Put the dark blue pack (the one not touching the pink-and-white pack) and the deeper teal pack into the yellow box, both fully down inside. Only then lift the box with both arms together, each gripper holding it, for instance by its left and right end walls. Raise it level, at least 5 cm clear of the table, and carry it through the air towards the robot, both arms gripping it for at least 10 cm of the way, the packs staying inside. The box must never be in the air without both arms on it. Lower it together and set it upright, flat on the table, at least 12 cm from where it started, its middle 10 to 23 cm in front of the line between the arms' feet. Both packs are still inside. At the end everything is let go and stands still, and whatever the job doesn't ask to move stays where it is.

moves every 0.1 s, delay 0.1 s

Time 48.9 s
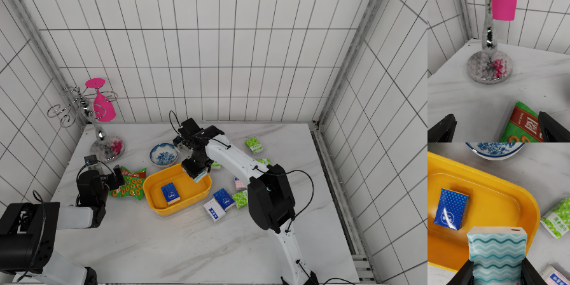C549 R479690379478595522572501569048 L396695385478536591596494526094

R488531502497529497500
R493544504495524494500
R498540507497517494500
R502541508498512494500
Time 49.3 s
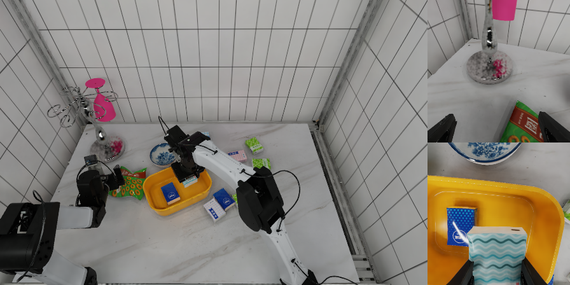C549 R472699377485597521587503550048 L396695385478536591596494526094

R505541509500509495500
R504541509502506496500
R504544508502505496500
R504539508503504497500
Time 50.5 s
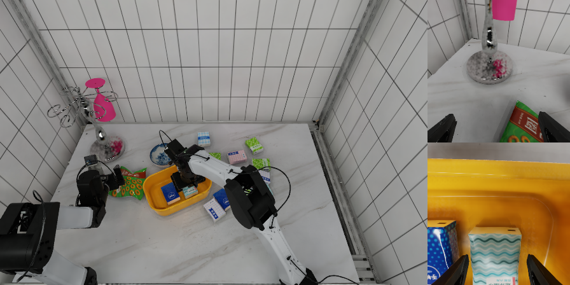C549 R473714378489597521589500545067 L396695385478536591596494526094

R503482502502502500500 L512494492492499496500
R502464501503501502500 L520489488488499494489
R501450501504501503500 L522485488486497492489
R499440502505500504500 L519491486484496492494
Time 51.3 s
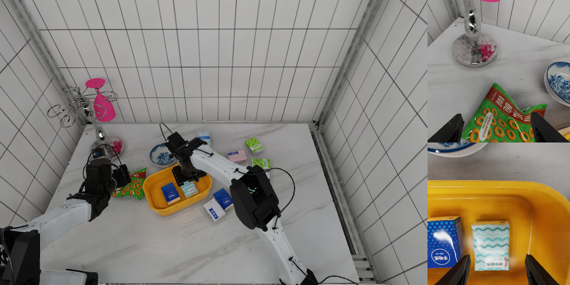C549 R475703380488597523590501543063 L409689380485557581596488526077

R538473508495498508493 L517505475480494494493
R535480505494496508493 L518504476481495494500
R532483502494495508493 L523503474480495493492
R525481501495495509493 L526507471477494492493
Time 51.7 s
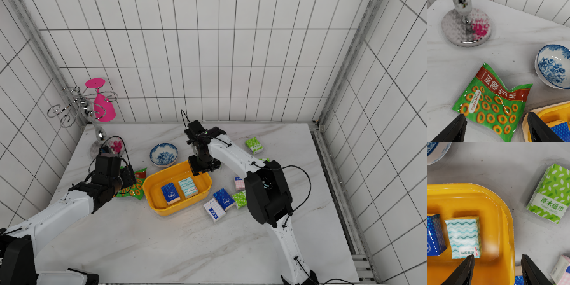C549 R488700385485597519592507539053 L417689375488571570594486530068

R514480497497495508494 L531512468474495491489
R504478493499495506500 L530515467474495491493
R498477491500495505500 L521515471478495493500
R497477491501495505500 L517512473481495494493
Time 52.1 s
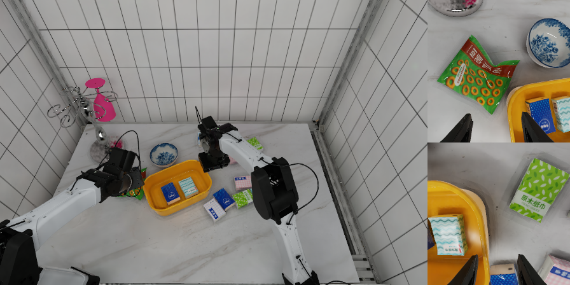C549 R494700387482597515591511539046 L428691368494585552592485536056

R497478492501496504500 L515509477483496495493
R498478493501496504500 L516506480485497495500
R498480495501497504500 L515504483487498495500
R498487496501498503500 L511504484489498496500
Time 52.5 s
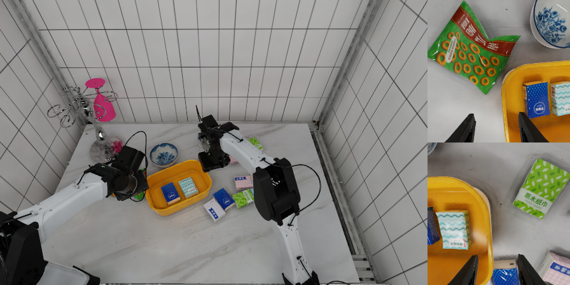C549 R494696386478596515590514542046 L433693363498592540590485540049

R499495498 L509503486490498497500
L509502488491498498500
R501504500 L509502490492499498500
R501504500 L509502490492499498500
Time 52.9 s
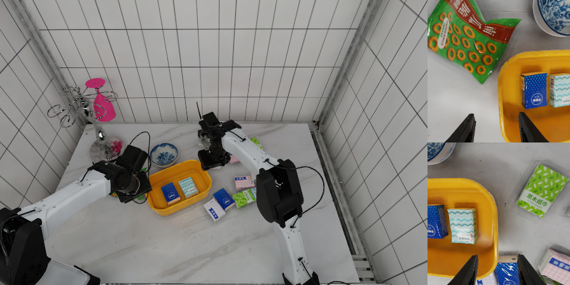C549 R493693385476596516589515543046 L436694361500594534589484542049

R501504500 L507502489492499499500
R501504500 L505500491494499499500
R501503501 L503500493495499500500
R500502501 L501499494496499500500
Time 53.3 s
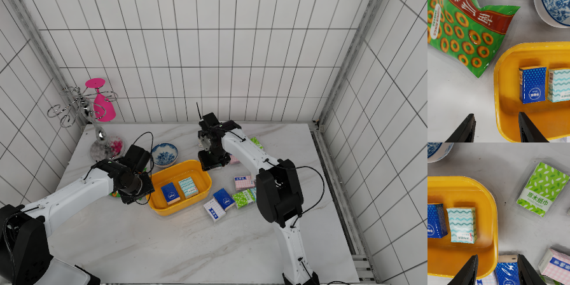C549 R493694385477596515589515543046 L437694359502595530589484543049

R500502501 L501499495497500501500
R500502502 L500499496497500501500
R500502502 L500499496
R500501501 L500499497
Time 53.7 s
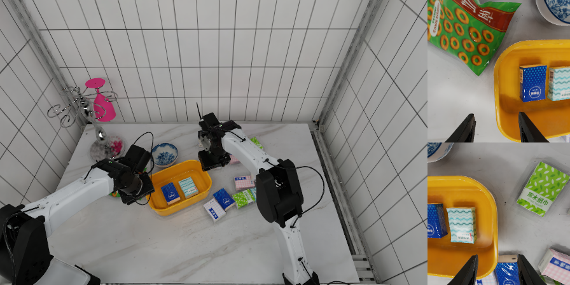C549 R493694385477596515589515543046 L437694359502596529589485543049

R500502501 L500500497
R500501501 L500501498
hold
hold
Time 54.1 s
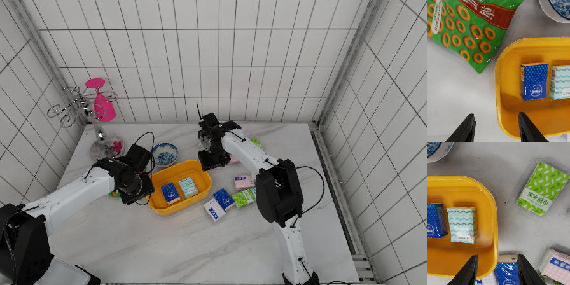C549 R493694385477596515589515543046 L437694358501596527589486544049

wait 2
R495513503500499500500 L502511503501498500500
R489525504500497500500 L504524505500497500500
R486537506 L504535508
R485546505499498499500 L501543509
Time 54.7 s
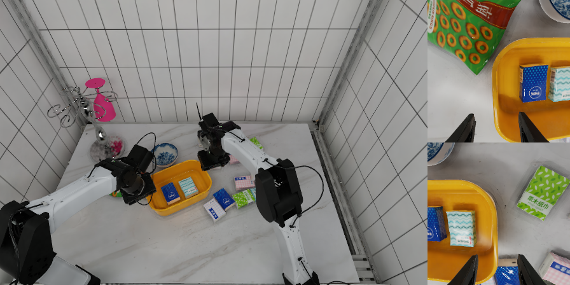C549 R492698386476596516589515543046 L439698359501596527588486545049

R486539503 L499535509
R489528504 L499525509503499500500
R492514504501499501494 L498513508504499499494
R494507503501499501494 L497508504503499500494
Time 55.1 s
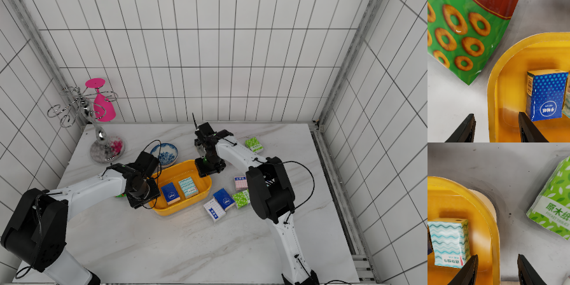C549 R490707387477596514588515544045 L440707361501597526588487545048

R496505501500499500488 L496506501501499500488
R497506499500499499488 L495506499500499501488
R498506499500499499488 L495507498500499501488
R497505499500499500488 L495507498500499501488
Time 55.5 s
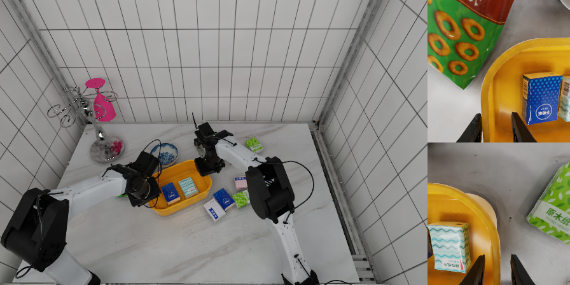C549 R489708388476596515588515545028 L440707362502596528588485545030

R498505498499500500488 L495506498499499501488
R499505498499500499488 L496503499500499501488
R500504498499500499490 L496501501500499501489
R500502499499500500492 L497500501500499501491
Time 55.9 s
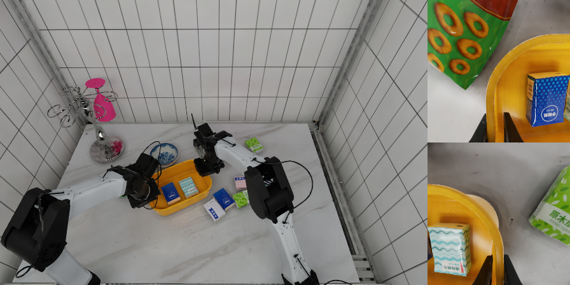C549 R489709388477596515588514545009 L439709361501596527588486546011

R500500499500500500495 L499499501501500500494
R499500498499500501495 L502499501501501500495
R499500498499500501495 L502499501501501499495
R499499498499500501495 L502499501501501499495
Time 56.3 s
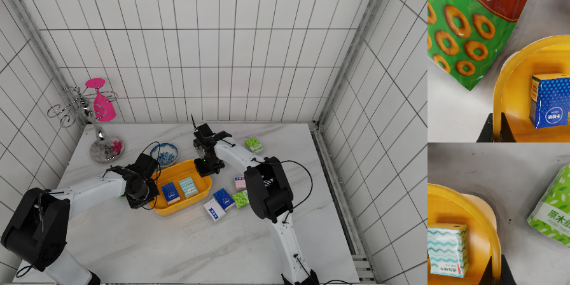C549 R489709388477596515588514545006 L438709361500596527588487546006

R499499498499500501504 L502499501501501499504
R499494498 L502493501
R499488498 L502487501
R499478498 L502477501
R499468499 L502467501
R498455501 L502454502
R498447500 L501447503
R498450499 L500449502
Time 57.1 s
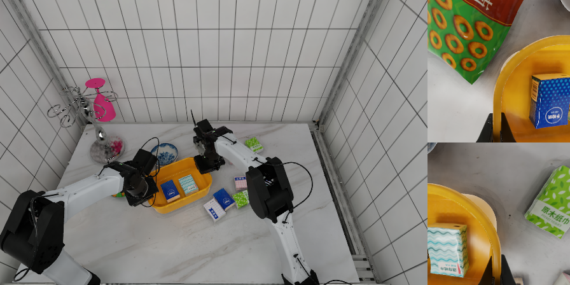C549 R489703388478596514588514545006 L439702361501597526588487547006

R498456497 L500455501
R497471496 L499469499
R497482495 L500481498
R497490495 L500488498
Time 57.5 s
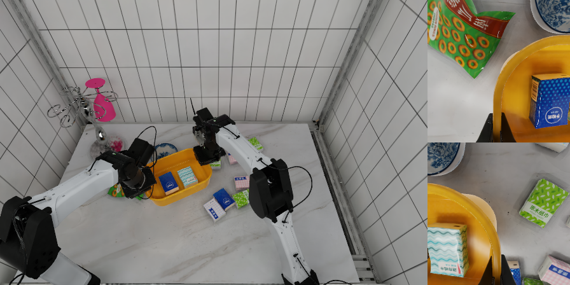C549 R489692389478596515588513545006 L439692362501596527588486546006

R496491496 L500489499
R496491497 L499489500
R496490498 L499489500
R496491498 L499490501
